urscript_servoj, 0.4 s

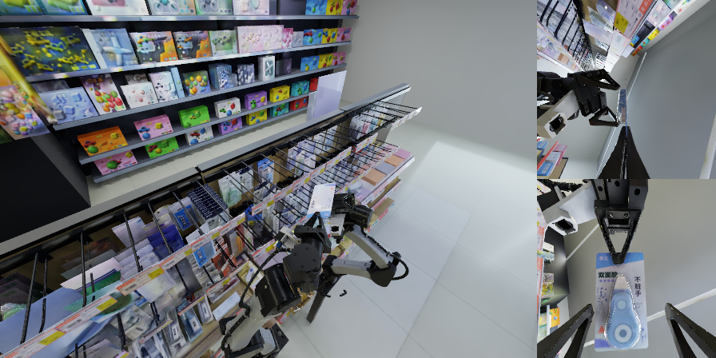R joints 8 45 66 58 -46 -66, 62 -100 632, 4 73 68, -80 -39 46, 92. L joints -109 76 132 -46 -49 -113, 46 -23 638, 50 -86 11, 39 34 86, 2. Camera -133 322 1082, 58 -51 -64, -66 -75 0
servoj([0.1332, 0.7904, 1.1554, 1.0046, -0.8029, -1.1592]) # right
rq_move(4) # right
servoj([-1.9009, 1.3209, 2.3018, -0.8079, -0.8514, -1.9768]) # left
rq_move(250) # left

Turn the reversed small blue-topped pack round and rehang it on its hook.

servoj([0.1220, 0.8063, 1.1623, 0.9760, -0.8074, -1.1466]) # right
rq_move(0) # right
servoj([-1.8979, 1.3247, 2.3152, -0.8181, -0.8521, -1.9675]) # left
rq_move(255) # left
